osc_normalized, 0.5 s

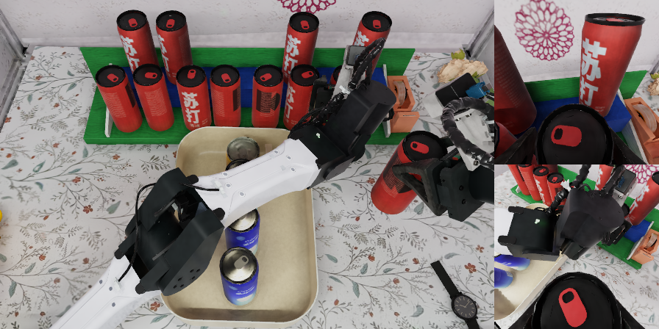R 257 -218 276, 62 45 -64, 58 -81 0, 55. L 506 -180 150, 95 -15 -26, -16 -99 1, 66. Camera -5 8 700, 52 -1 -86, 0 -100 1

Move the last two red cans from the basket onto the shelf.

[0.232, -0.135, -0.066, -0.012, -0.046, 0.122, 0.69, -0.032, 0.075, 0.270, 0.007, -0.159, -0.018, -0.48]
